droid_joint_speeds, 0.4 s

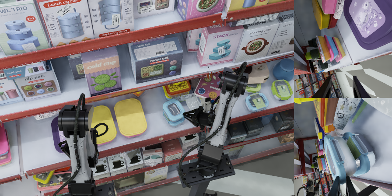R joints -34 144 40 33 -62 21, 313 -263 90, 61 65 -45, -32 -32 -89, 12. L joints -15 119 9 57 -47 48, 259 291 168, 59 61 -54, -39 -37 -84, 35. Camera -423 113 1562, 50 -13 -85, -25 -97 0

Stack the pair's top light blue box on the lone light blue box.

[0.00, 0.00, -0.01, 0.01, 0.00, 0.00, 1.00, 0.02, 0.00, 0.00, -0.01, 0.00, 0.00, 0.62]
